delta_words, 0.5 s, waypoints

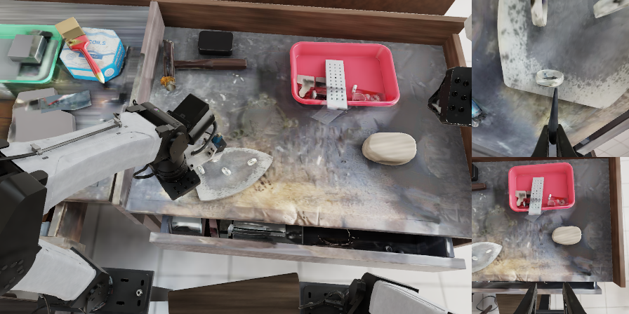R 300 396 254, 1 88 47, 100 3 -8, 28. L -112 677 229, -2 100 0, 57 1 -82, 9. Camera 705, 1 92 40, 100 -1 0

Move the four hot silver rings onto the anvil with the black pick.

R right 0 tipaway 0 open 1 L left 26 down 1 near 16 tipnear 1 close 9
